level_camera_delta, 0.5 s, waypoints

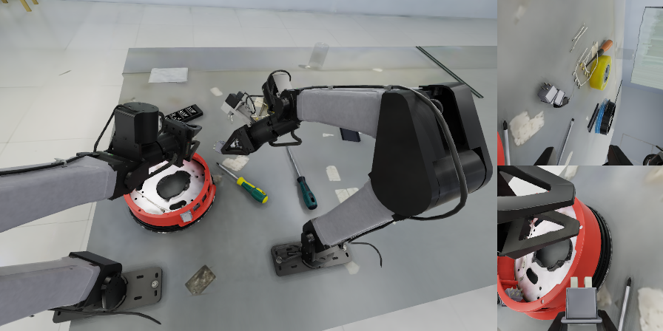R -15 434 360, -79 61 -4, 35 51 79, 24. L -101 420 386, 46 44 77, 17 -90 41, 41. Camera 555, 8 81 58, 100 -9 0

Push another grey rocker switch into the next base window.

R514529354551505492476 L443464541508537544501
